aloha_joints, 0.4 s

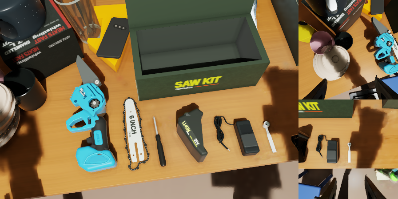R joints -9 40 43 -60 -9 -15, 190 -300 167, 55 9 -83, 16 -99 0, 44. L joints 26 76 94 -86 17 35, 253 373 295, 45 -10 -89, -21 -98 1, 74. Camera -1 -1 711, 45 4 -89, 3 -100 -4
[0.459, 1.327, 1.633, -1.504, 0.301, 0.615, 0.81, -0.148, 0.704, 0.749, -1.052, -0.164, -0.258, 0.48]

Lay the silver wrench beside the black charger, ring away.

done
